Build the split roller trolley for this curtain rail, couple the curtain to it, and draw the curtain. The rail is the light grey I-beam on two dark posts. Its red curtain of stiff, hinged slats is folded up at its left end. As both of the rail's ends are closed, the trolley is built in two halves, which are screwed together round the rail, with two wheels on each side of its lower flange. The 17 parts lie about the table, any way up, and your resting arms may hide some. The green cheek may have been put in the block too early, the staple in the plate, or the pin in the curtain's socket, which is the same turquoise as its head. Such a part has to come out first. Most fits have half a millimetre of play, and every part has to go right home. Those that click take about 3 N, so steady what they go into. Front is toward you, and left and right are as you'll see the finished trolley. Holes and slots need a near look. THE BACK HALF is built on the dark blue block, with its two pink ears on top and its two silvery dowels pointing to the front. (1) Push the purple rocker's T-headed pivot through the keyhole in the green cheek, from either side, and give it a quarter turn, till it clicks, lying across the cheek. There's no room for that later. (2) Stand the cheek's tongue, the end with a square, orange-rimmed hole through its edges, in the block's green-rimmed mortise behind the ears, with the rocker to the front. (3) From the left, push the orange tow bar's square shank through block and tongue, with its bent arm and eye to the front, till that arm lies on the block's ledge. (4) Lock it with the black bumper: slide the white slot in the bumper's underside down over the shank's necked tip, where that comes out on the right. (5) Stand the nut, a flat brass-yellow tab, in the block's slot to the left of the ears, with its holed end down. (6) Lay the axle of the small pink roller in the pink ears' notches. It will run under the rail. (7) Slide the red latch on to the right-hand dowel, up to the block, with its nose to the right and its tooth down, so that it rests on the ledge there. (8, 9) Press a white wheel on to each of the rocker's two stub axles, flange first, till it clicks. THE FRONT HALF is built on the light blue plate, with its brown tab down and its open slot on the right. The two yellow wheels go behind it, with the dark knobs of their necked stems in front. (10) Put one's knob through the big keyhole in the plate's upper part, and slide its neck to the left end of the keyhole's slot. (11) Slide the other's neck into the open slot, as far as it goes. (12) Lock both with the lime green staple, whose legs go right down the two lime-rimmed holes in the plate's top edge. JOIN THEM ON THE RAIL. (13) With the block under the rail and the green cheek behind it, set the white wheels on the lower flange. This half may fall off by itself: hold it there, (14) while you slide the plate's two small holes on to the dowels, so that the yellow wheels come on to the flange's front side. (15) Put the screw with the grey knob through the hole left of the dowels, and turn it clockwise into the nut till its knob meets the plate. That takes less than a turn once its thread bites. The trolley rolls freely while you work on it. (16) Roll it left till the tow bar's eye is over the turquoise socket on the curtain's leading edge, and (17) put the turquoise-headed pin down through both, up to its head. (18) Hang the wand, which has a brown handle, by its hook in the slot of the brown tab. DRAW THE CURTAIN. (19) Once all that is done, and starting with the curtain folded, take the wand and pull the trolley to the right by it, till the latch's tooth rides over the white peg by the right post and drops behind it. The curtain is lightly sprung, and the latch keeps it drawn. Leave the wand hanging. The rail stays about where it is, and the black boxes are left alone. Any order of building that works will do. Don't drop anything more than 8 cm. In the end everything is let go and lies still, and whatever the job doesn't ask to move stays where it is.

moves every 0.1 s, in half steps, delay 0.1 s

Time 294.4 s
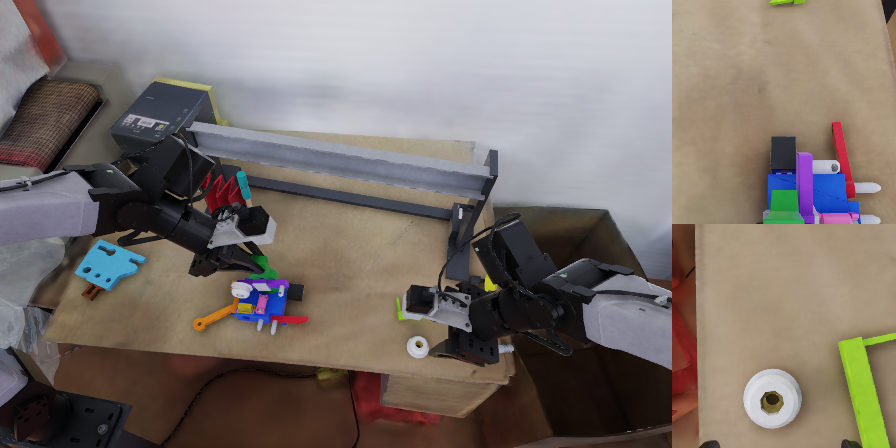C554 R536658307449586510514497599053 L471643330570571493488502401014

R483564494493504495500 L444578461477496536490
R491556493493504495500 L444578461477496537490
R496544498495504495500 L444578461477496537490
R500536498497504496500 L444578461477496536490
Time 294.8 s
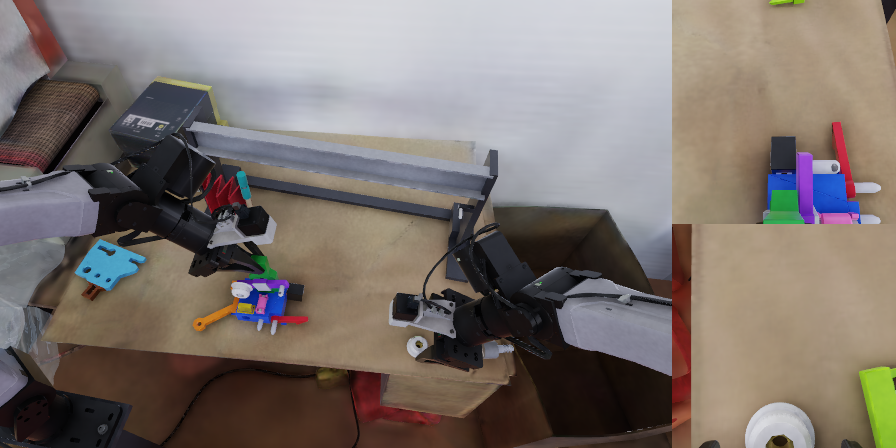C554 R533663307449586508513499599053 L471643330570571493488502401014

R502532496497504496500 L444578461477496536490
R505532495495504495500 L444578461477496537490
R505532493495504495500 L444578461477496537490
R505532493495504495500 L444578461477496536490
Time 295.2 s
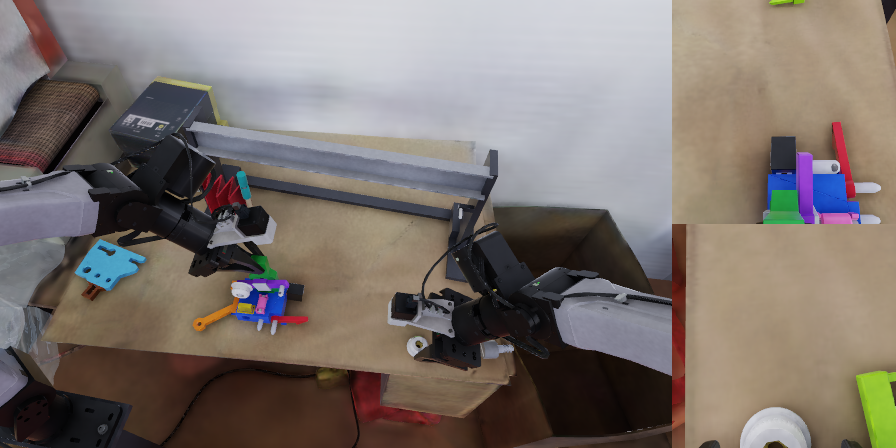C554 R533664307449586508514499599053 L471643330570571493488502401014

R505528495495504495500 L444578461477496536490
R502516498 L444578461477496536490
R501506504 L444578461477496537490
R501502504 L444578461477496537490
